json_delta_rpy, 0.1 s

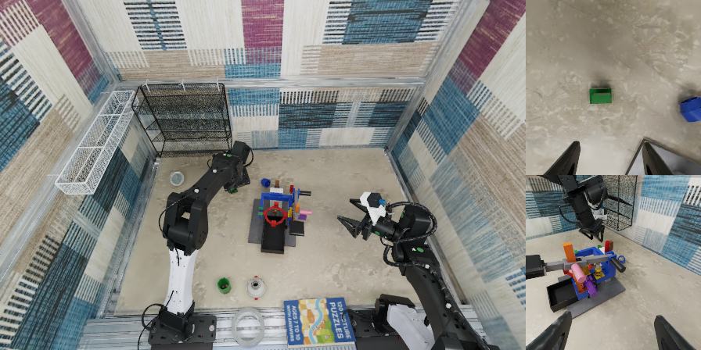R 280 -214 223, 66 73 -21, 74 -67 -1, 73. L 491 153 95, 37 5 -93, 29 -96 6, 54. Camera -112 48 915, 62 0 -79, -3 -100 -2

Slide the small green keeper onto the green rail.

{"left": {"position": {"x": 0.9, "y": 0.5, "z": -2.0}, "rotation": {"roll": 0.1, "pitch": 0.0, "yaw": 0.2}}}
